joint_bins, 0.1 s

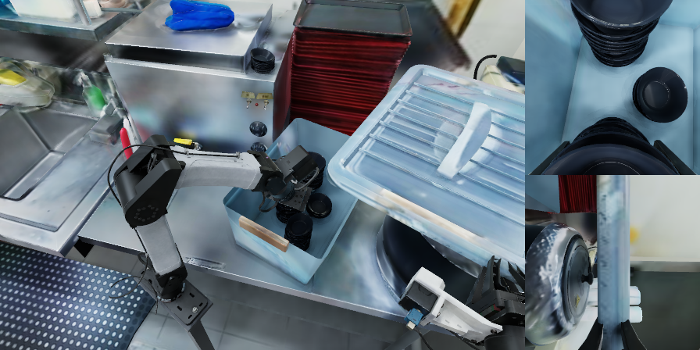R joints -55 43 59 -18 -77 -93, 225 -266 425, 93 36 -1, 0 1 100, 15. L joints -23 92 61 -30 -16 -31, 375 124 105, 54 8 -84, 19 -98 3, 74. Camera -94 -139 784, 53 41 -74, 61 -79 0

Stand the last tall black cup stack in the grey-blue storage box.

128 128 128 128 128 128 0 128 128 129 127 128 128 88
